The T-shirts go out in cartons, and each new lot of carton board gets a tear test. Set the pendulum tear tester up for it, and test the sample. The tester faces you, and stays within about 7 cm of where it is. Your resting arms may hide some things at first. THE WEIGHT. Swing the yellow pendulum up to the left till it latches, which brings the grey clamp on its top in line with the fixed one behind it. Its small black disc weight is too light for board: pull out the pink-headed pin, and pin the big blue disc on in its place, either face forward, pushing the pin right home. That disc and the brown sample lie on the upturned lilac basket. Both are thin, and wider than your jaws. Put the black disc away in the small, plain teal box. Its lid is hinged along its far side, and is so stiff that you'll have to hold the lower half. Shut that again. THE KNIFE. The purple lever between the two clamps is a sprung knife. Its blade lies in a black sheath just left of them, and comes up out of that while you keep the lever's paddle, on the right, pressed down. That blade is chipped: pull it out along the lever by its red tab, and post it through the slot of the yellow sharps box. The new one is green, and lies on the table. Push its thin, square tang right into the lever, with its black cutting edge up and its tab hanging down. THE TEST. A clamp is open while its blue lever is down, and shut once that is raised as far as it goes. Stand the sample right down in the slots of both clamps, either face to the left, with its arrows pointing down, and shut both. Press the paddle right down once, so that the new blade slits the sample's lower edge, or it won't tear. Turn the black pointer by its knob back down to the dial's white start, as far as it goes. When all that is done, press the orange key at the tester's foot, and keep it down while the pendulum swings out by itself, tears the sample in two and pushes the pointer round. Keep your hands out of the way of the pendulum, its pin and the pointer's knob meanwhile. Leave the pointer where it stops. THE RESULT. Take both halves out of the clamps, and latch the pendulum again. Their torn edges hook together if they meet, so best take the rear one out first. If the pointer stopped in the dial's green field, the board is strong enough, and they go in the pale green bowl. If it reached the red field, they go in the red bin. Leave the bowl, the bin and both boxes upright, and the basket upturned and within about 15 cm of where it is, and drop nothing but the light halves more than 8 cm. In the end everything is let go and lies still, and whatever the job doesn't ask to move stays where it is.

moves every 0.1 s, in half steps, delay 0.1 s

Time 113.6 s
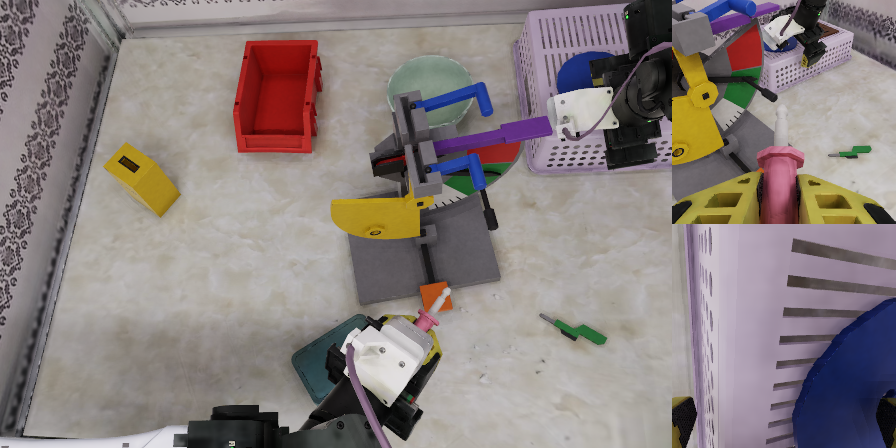C565 R570693369496592538488462592092 L502656286558532575579500439015

R505536478488500499500
R505532478488500499500
R505530478488500499500
R505528480488500499500
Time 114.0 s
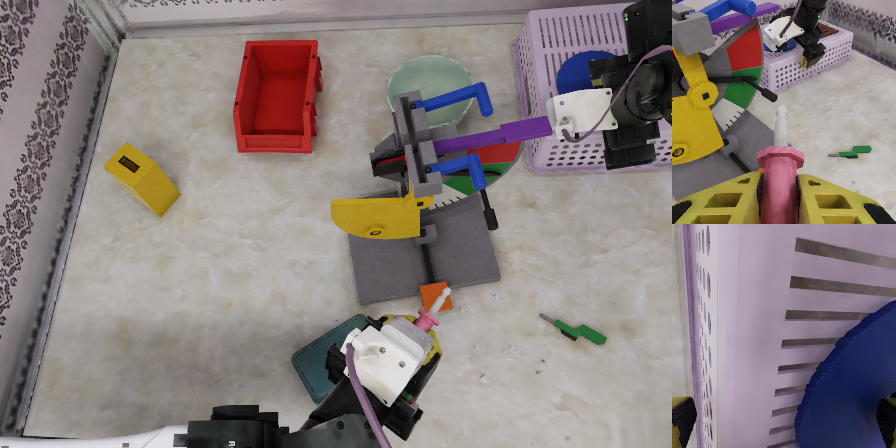C565 R570694369495592539488461591092 L502656286558532575579500439015

R503528480488500499500
R502520496504500502491
R499512514520500503491
R497508512530500504485
R497504510534500506489
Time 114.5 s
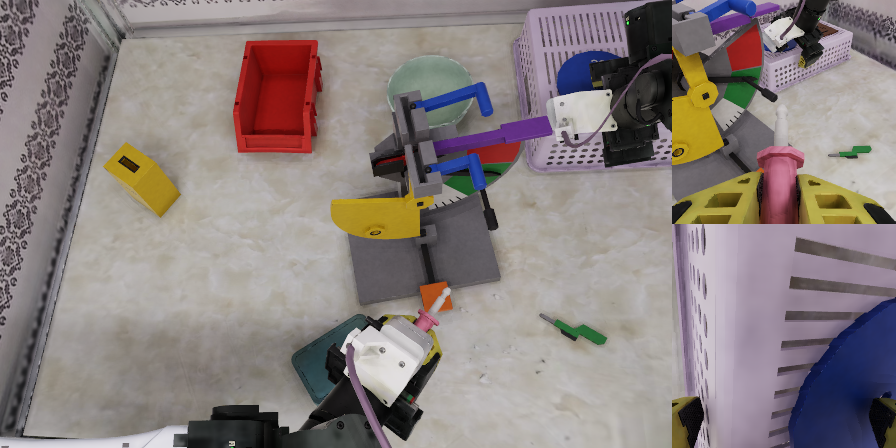C565 R570694370495589544488455589082 L502656286558532575579500439015

R496504502534500506484
R494502496532500506489
R493500490530500506485
R493500488528500506490
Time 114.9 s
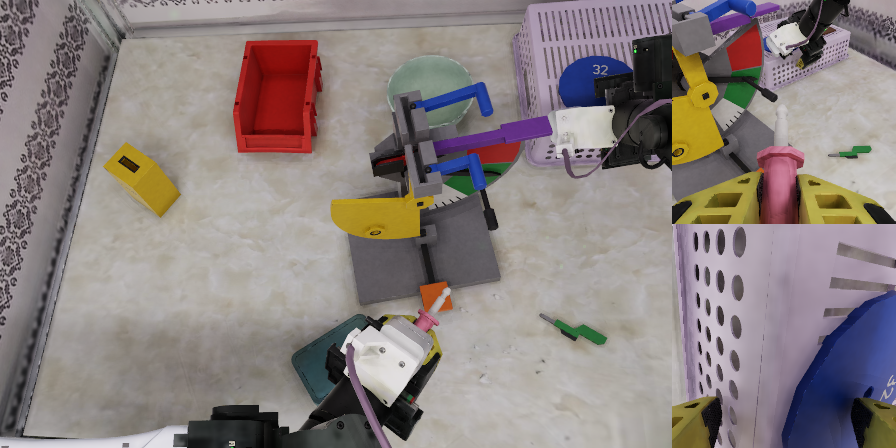C565 R570694369494580560489440579064 L502656286558532575579500439015

R491496485529500508484
R491494483529500508488
R491492481529500508482
R489492479527498508488
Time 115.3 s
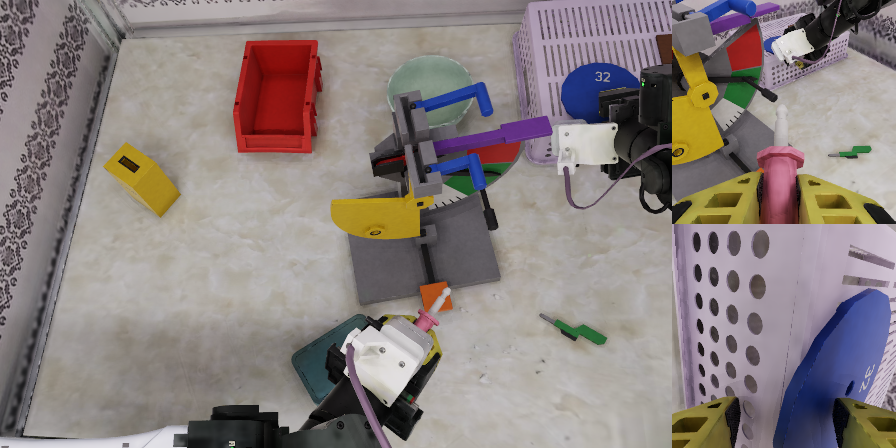C565 R570693367493569573490427568045 L502656286558532575579500439015

R490502473512498507492
R490512473500498506500
R490518471490498505500
R492522466486498505500
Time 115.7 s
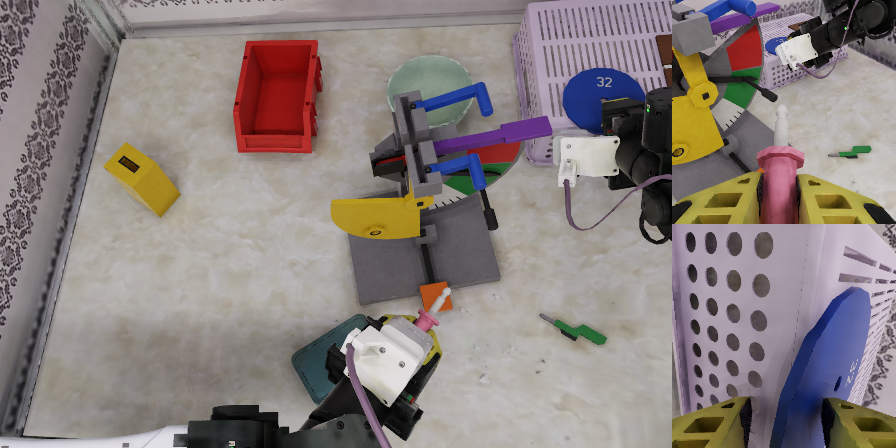C565 R570692366493561579490421560036 L502656286558532575579500439015

R491528460482498505500
R491530458480498503500
R491534456478498503500
R491538454478498503500
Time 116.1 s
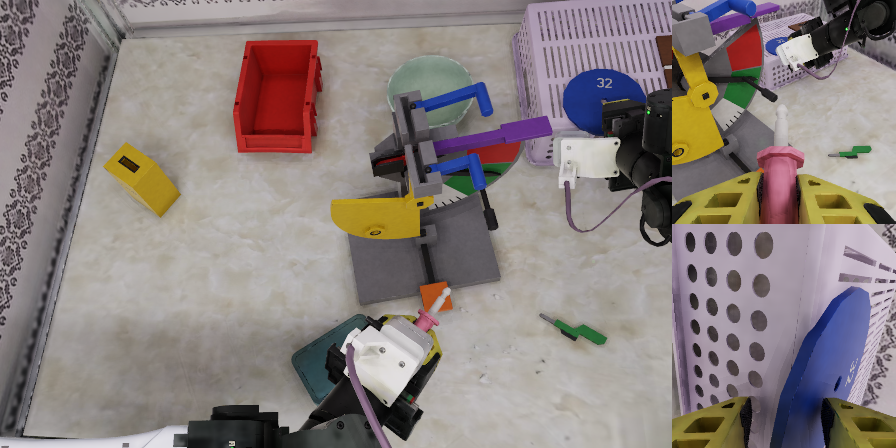C565 R570692365493560579490420560036 L502656286558532575579500439015

R491538454478498503500
R491538454478498503500
R491538456478498503500
R491538458478498503500
R491538458478498503500
R491538458478498503500
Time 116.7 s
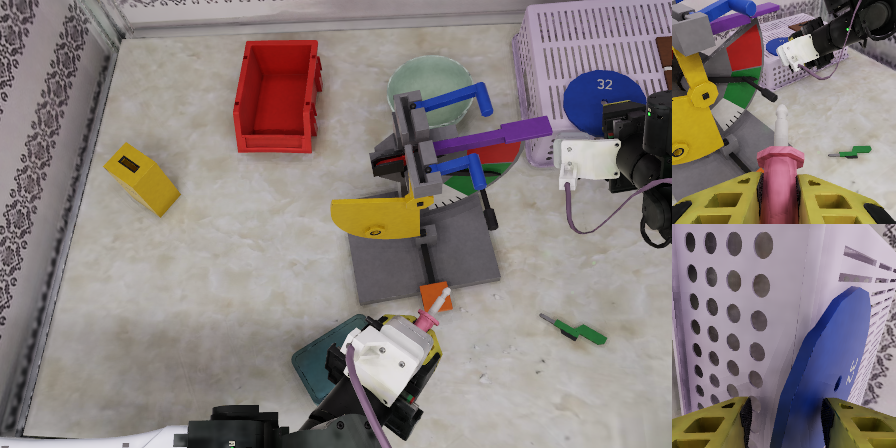C565 R570692365493561579490421560035 L502656286558532575579500439015

R491538460478498503500
R492538462478498503500
R494538464478498503500
R494536466478498503500
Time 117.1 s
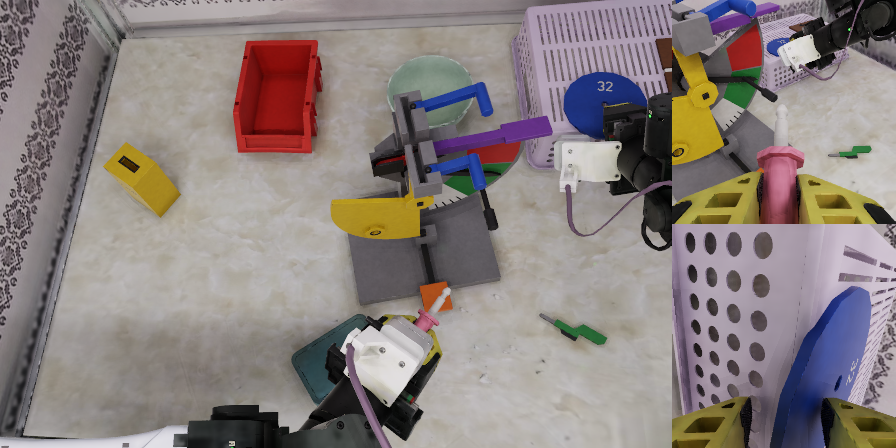C565 R570692364493561579491421560035 L502656286558532575579500439015

R494536466478498503500
R493504484488496505500
R494472502498494504500
R496474500498496504514
R498474502496498504514
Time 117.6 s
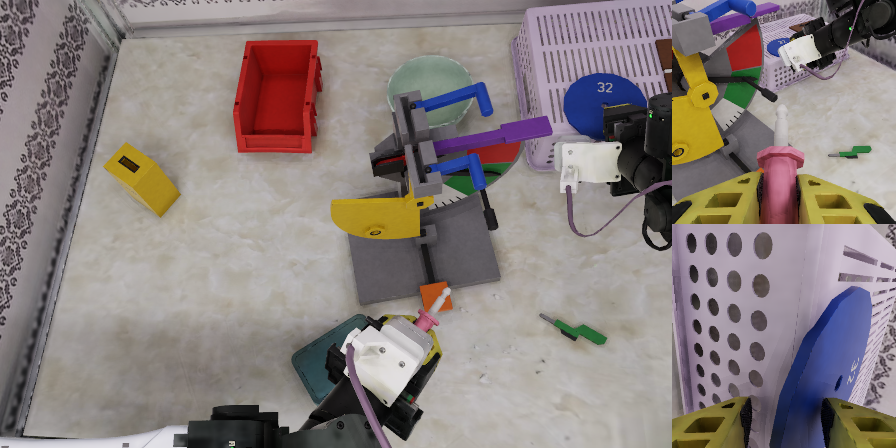C565 R570693363493562578491422562038 L502656286558532575579500439015

R498472506500498504525
R499464510502498504517
R499460514506498504531
R497452520510498503522
